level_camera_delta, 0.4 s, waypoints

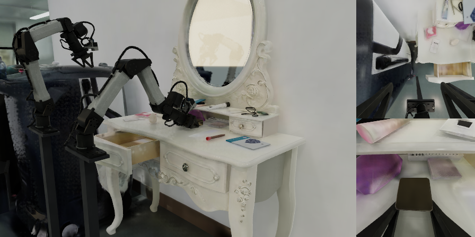R 76 334 1423, 64 47 61, 69 0 -73, 57. L -500 36 1585, 37 87 34, 70 -2 -72, 91. Camera 346, 0 21 98, 100 0 0

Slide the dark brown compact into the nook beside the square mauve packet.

R533531531491499509490 L500500500500500500501
